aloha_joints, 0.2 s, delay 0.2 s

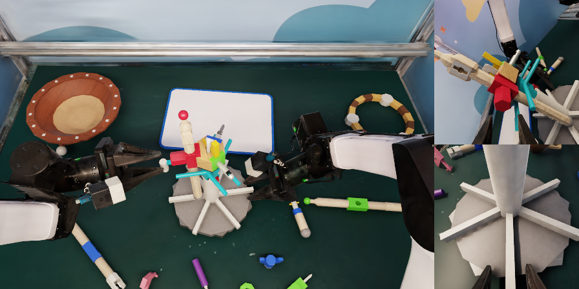R joints 15 116 64 -28 -55 -77, 318 -80 30, -11 82 -56, 99 13 -1, 35. L joints -5 96 28 79 77 42, 292 117 199, 14 -99 5, -59 -12 -80, 30. Camera 4 10 703, 54 -1 -84, -1 -100 1
[-0.085, 1.675, 0.495, 1.384, 1.337, 0.731, 0.31, 0.262, 2.025, 1.113, -0.483, -0.967, -1.350, 0.36]

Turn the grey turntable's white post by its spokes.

[-0.085, 1.675, 0.495, 1.384, 1.337, 0.731, 0.30, 0.261, 2.025, 1.108, -0.472, -0.957, -1.352, 0.37]
